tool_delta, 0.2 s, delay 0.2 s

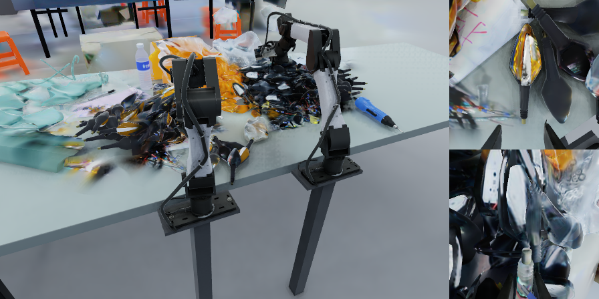R 225 511 1378, -21 76 61, -14 -64 76, 18. L -91 578 856, 6 99 14, 93 0 -37, 40. Camera 678, 0 59 81, 100 -1 0

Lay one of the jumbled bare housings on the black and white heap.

R500500500500500500516 L493501527500501501501
